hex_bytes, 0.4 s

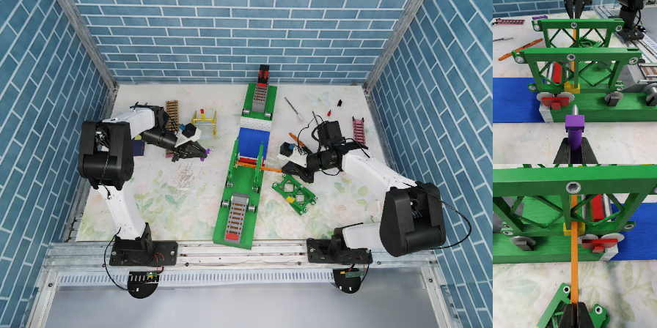R 148 772 415, -70 70 13, 20 1 98, 5. L -123 754 464, 91 38 -16, -17 0 -99, 9. Camera 890, 2 87 49, 100 -2 0

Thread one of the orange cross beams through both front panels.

8018177FF800800800FFF800800800800800800FFF
